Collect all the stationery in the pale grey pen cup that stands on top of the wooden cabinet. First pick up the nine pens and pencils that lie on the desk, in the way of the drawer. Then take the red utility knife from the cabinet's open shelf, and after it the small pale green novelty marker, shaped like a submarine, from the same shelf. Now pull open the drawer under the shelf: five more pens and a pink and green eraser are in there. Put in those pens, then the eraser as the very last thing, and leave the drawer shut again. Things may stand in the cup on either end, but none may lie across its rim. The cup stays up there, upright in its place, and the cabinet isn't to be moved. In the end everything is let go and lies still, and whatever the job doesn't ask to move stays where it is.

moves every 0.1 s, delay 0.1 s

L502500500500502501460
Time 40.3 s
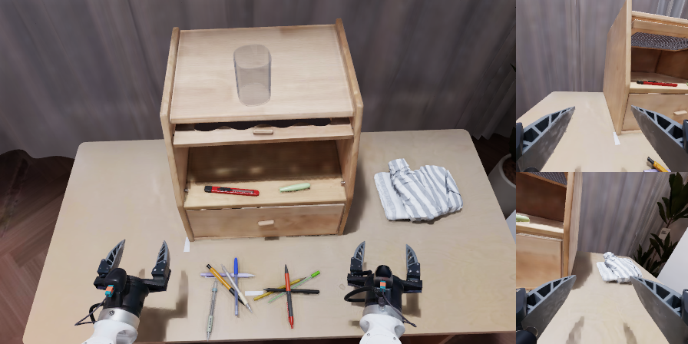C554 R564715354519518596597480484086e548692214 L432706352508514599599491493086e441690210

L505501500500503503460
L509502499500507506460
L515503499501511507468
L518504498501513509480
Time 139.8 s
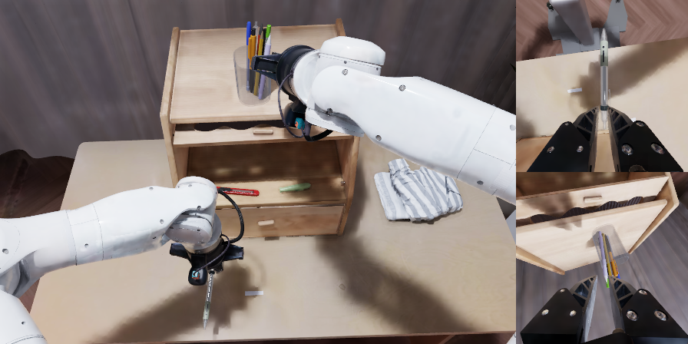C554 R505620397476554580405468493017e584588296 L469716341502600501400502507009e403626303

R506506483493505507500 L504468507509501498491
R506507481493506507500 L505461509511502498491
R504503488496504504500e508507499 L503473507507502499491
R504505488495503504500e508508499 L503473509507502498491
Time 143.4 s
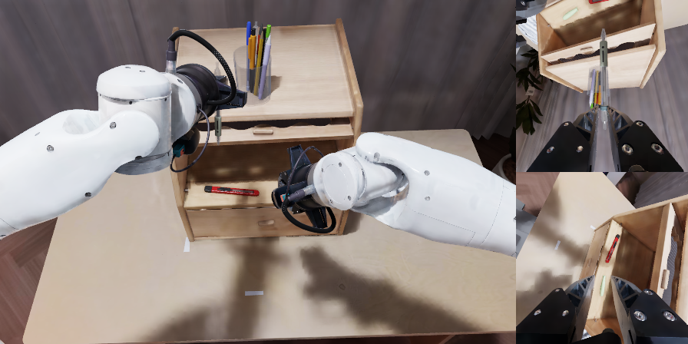C554 R507670360461584537469450581025e601614296 L479614382522551583403504524010e398603291

R494516498493505506500 L507471518509502499491
R493520498492506507500 L507467520510502498491
R495512500495504505500 L505480512506501498491
R494511503495504505500 L506484516506501498491
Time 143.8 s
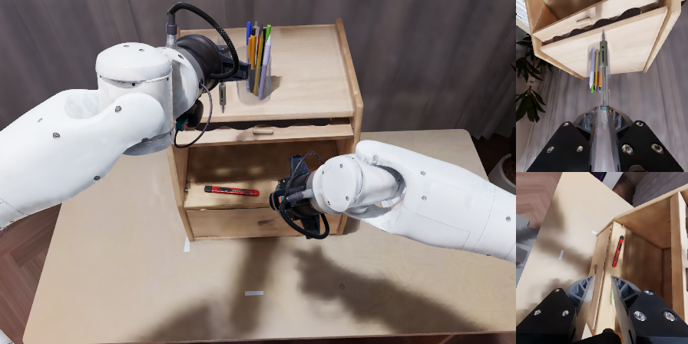C554 R505676358456584532479456587025e601619297 L481603388525541588403503526010e401602293

R491513507494506507500 L509480524509502498491
R490519507492506507500 L510479528510501498491e512506515
R494511505495504504500 L506488517506501499491e508506511
R492512508495505505500 L507491518505501498491
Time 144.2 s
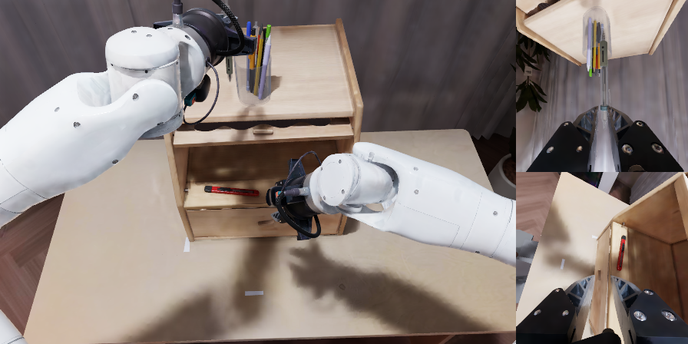C554 R502683360451583527490463592025e599624300 L484596398527530592404501528010e405603298

R487516511492506508500 L508486527508501498491
R488518510492506507500 L509490526507501499491
R488518516492507508500e489521510 L506494521505501499491
R487520519492507508500e487523511 L506494517504501499491
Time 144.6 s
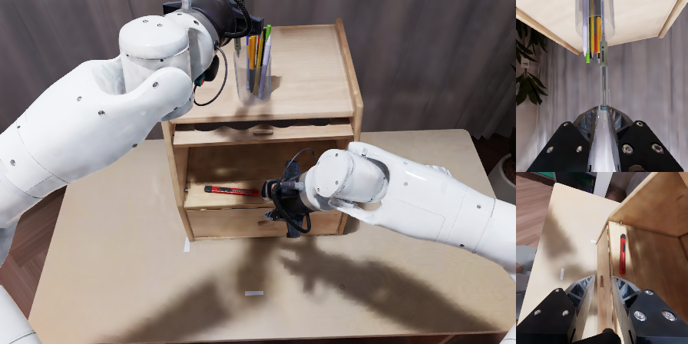C554 R498689364446581524500472596025e597628303 L487592407528520594404500529010e408604301

R491516514494505505500 L503497511
R493510514496502504500 L502499504
R495506517498502503500
R497507516498502502500
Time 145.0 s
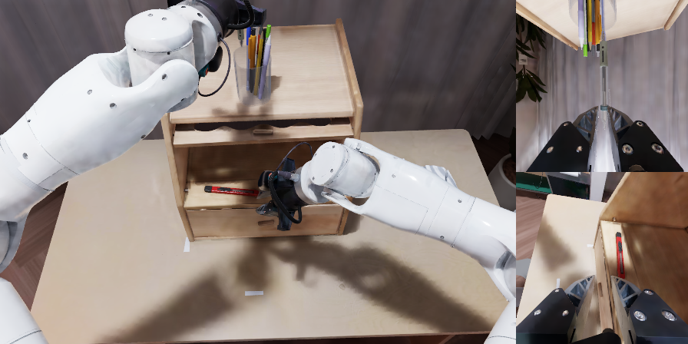C554 R495695370441578521508480598025e593634306 L488591410529518594404500529010e410604303

R495505512
R497504509499501501500
R498503507
R498502507
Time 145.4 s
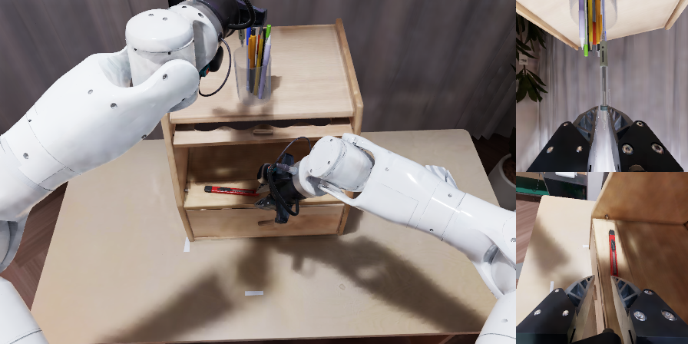C554 R494697375440578520510482598025e590635308 L488591410529518594404500529010e410604303

R498502508
R499502508
R499502507
R499502506
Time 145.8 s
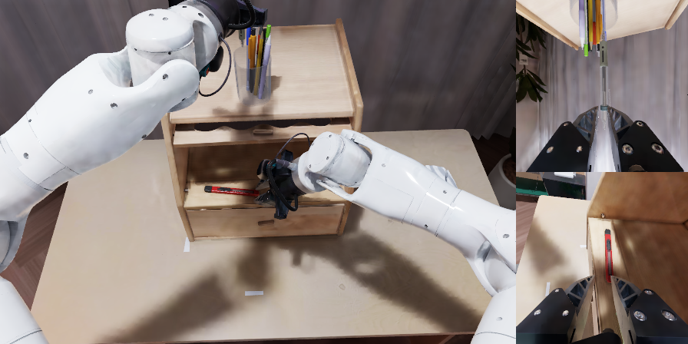C554 R493698378440578520510482598025e588636309 L488591410529518594404500529010e410604303

R499501503
hold
hold
hold
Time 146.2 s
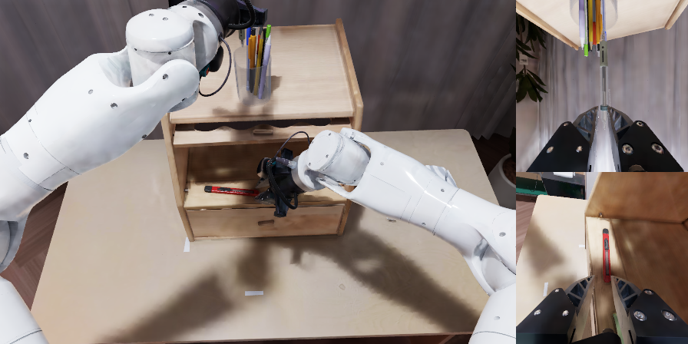C554 R493698379440578520510482598025e587636310 L488591410529518594404500529010e410604303

R495503504 L500508500501500501491
R492505508 L501517500502500502491
R491508507 L501532500501500503491
R491510506 L501538500
R494508504 L500532500
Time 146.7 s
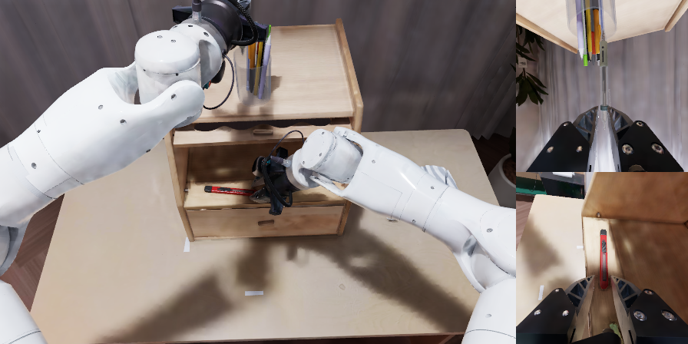C554 R490701381440578520510482598025e584637312 L489600410529516594405496529010e408608303

R496506503 L500531500
R497504502 L499531500
R497504501 L499532500
R499502501500501501494 L499525502497500501491
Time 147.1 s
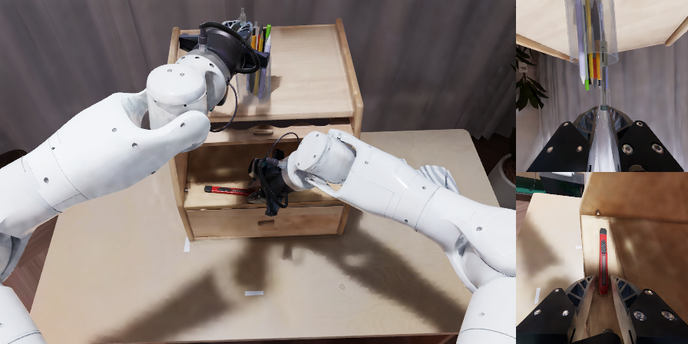C554 R489702382440578520510482598025e582638313 L489610410529516594405496530010e407612303

R500502501499501500494 L499520504496500501491e501511503
R501502500 L500516504496500500491e501510504
R501502500 L501511502
R501502500500500500486 L501505505496500500491
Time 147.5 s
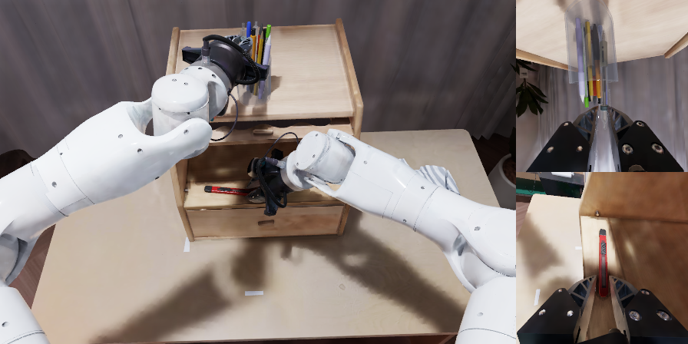C554 R488702382440577520510483598020e581638313 L489617412528521594405497530010e407615304

R501502500500500500486 L501503507494500500491
R501501501500500500494 L500500507494500500491
R501501501500500500494 L499499507495500500491
R501501500500500500494 L500500507495500500491
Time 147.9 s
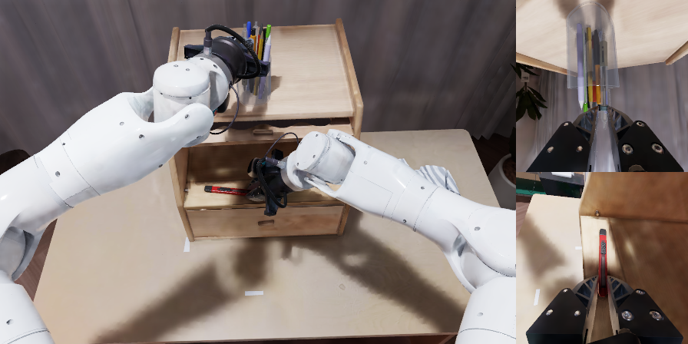C554 R488703382440577520510483598012e581638313 L489619414529529591405499530010e410614306

L500500507495500500491
L500499505497500500491
L499498502499500499514
L500499500500500499509
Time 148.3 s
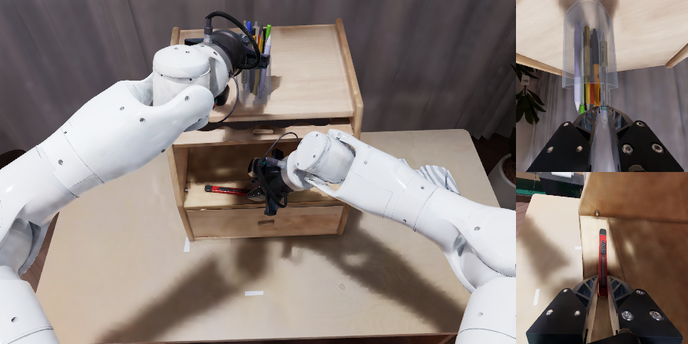C554 R488703382440577520510483598012e581638313 L489620416529533590405500530011e412613307

L500499500500500500506
hold
hold
hold
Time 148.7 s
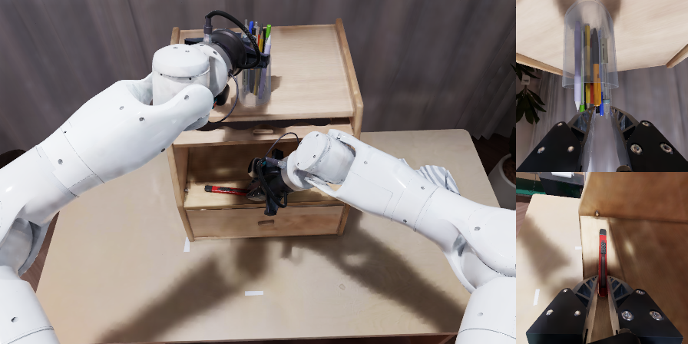C554 R488703382440577520510483598012e581638313 L489620416529533590405500530019e412613307

hold
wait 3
R500499498 L500497499
R500496496 L499493498
R500491487 L497489493498499498500
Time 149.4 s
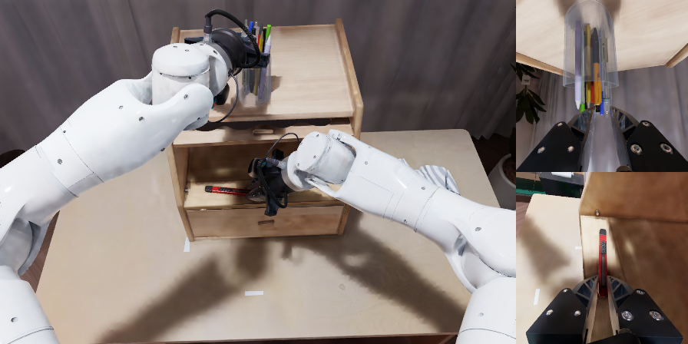C554 R489703381440577520511483598012e583638312 L489618416529533590405500531019e411612306

R500486479 L495487489497498497500
R502480474503498499490 L493488484496496495500
R504474473505496497490 L492492480493495493500
R503477479504496498490 L494494484495497495500
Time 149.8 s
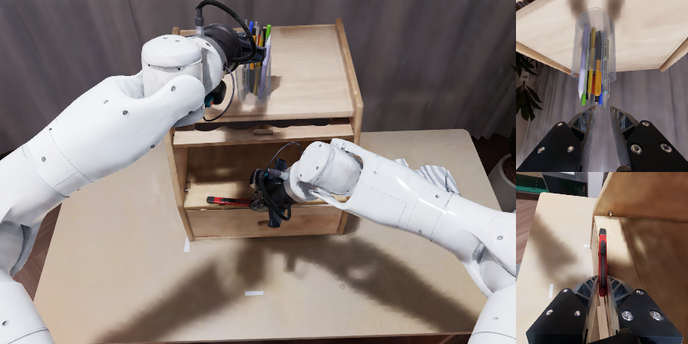C554 R491699370443580519508482598012e589636309 L486615410527539588404510525019e409611305

R507476483506495497490 L495497483494496494500
R512473482507493494490 L493504478491494491500
R510474484506493495490 L495502482493495493500
R511472489507493494490 L497506482493494493500
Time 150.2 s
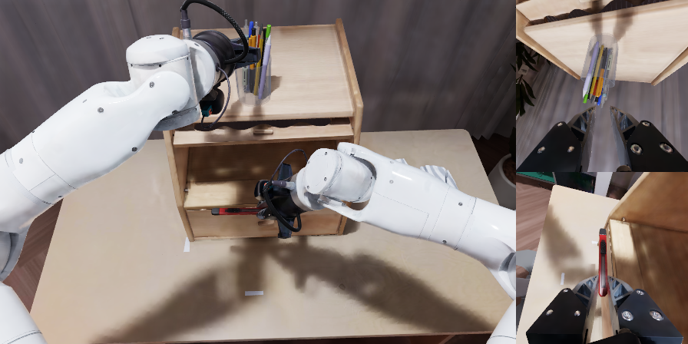C554 R495692364446582520500476597012e594631305 L484615403525544586404520518019e407610303

R516469490509491491490 L498510478491493491500
R512471494508492494490 L498509482492496493500
R512471498507493494490e506486493 L499512483492495493500e496509500
R515467501508492492490 L499516480491493491500e496510500
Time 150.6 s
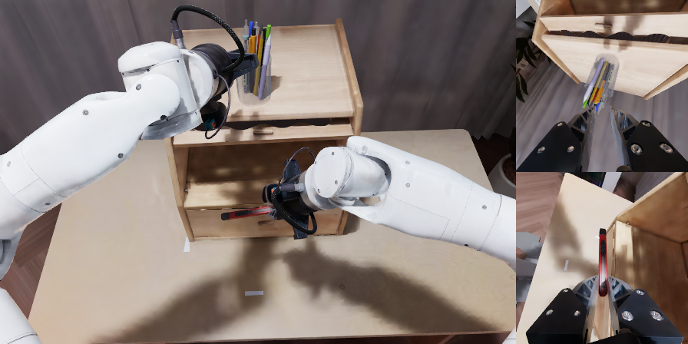C554 R503683359455586522484467593012e598623301 L483619395523552582406534504019e405611301

R510467503508493494490 L501514482492496492500
R511467504508493494490 L499513483492495493500
R514467503508491492490 L499515480491493492500
R512468505508492493490 L500513482492495493500
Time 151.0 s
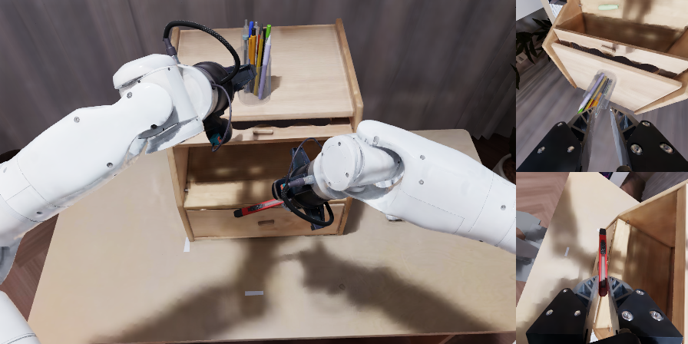C554 R508673360461588526472462588012e599617299 L483623388523558578410544493019e404613301

R513468505508493493490 L500513483492495493500
R516465506508492492490 L500516481491494491500
R513467506508493494490 L501515483492495493500e494496493
R513468506508493494490e503491493 L501516486492495493507e495495494
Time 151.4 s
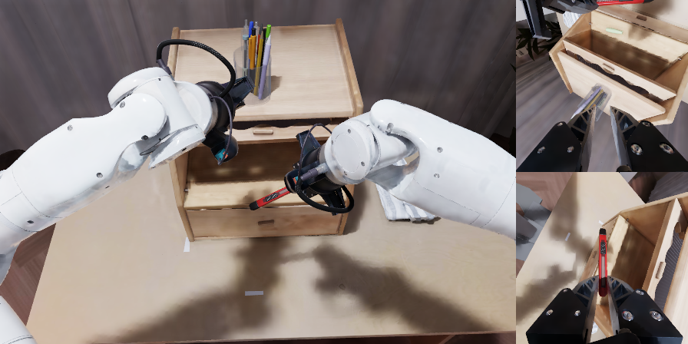C554 R515660362468589532457457579012e600610296 L483630379525566571418553479019e402615300

R515466504508492492490e502490493 L503517486491494492507
R512466505508493494490 L503517488492495493500
R510465506508492493490 L506520489491494492500
R511463507509491491490 L508524489489493490500
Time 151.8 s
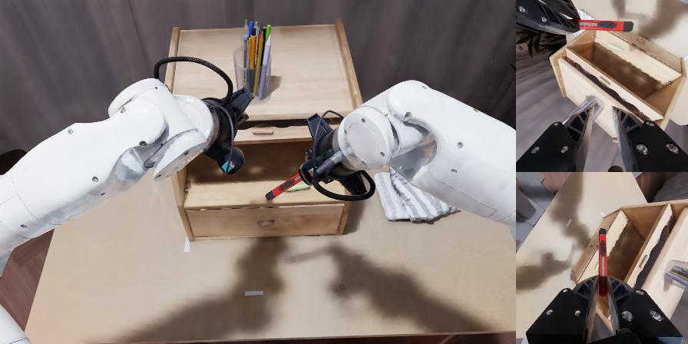C554 R521651363474590536445456571012e601607293 L485635375527570566426559468025e401614299

R507468506508493494490 L507520492492495493500e500500500
R499468508508492494490 L508520492492495493500e499500499
R495464512509490491490 L508524490490493491500
R493470509507493493490e487476499 L506521492492495493500
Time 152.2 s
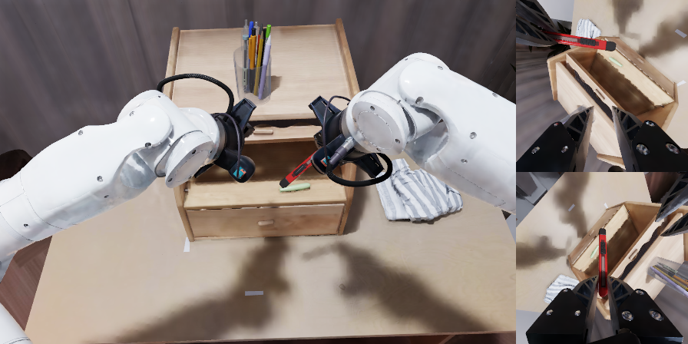C554 R524640366480588542432456559012e599602292 L488643371530575559437563453025e401616299

R488473510507494494490e484474499 L506519493492495494500
R484470515508492492490 L508521492491494492500
R483471513508492493490 L508520492492495493500
R483472512507492493490 L508521491492495492500
